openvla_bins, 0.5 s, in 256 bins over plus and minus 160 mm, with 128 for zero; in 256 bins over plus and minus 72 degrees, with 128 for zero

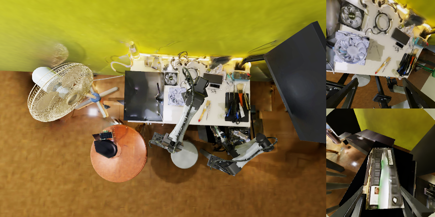R 483 227 1428, -38 -63 67, 87 -48 4, 69. L 187 -85 968, 21 -15 97, 92 -31 -24, 92. Camera 1834, 1 -9 -100

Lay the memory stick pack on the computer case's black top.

120 132 127 125 124 128 77 128 128 128 128 128 128 255
